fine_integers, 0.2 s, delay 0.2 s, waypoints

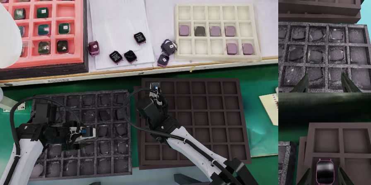R 398 -96 97, 68 -2 -74, -7 -100 -3, 44. L 270 172 126, -2 -63 -78, -100 1 2, 53. Camera 175 -21 949, 30 -3 -95, -9 -100 0
39823,-9618,9688,-29238,1104,-11414,4424,27012,17162,12584,18201,-18197,6194,5293

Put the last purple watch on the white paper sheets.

39785,-9590,7871,-29677,1114,-11050,4282,26989,17191,12571,18081,-18220,6236,5405
